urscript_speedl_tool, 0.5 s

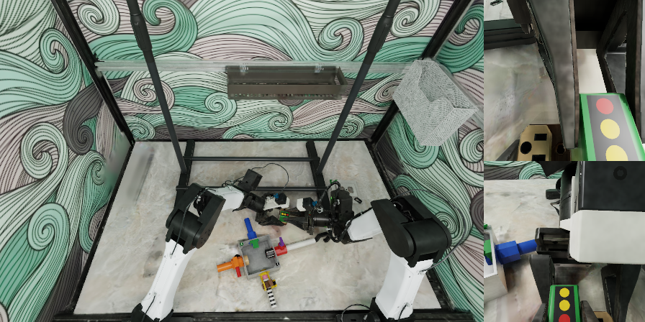R 168 780 383, -95 24 21, 21 -3 98, 22. L 155 827 406, 85 48 -19, -22 0 -97, 58. Camera 844, 1 78 63, 100 -1 0

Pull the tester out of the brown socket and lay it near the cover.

speedl(in_tool([0.003, 0.001, -0.001, 0.00, 0.01, -0.01]), a=5) # right
rq_move(255) # right
speedl(in_tool([0.000, 0.001, -0.001, -0.01, 0.00, 0.01]), a=5) # left
rq_move(211) # left
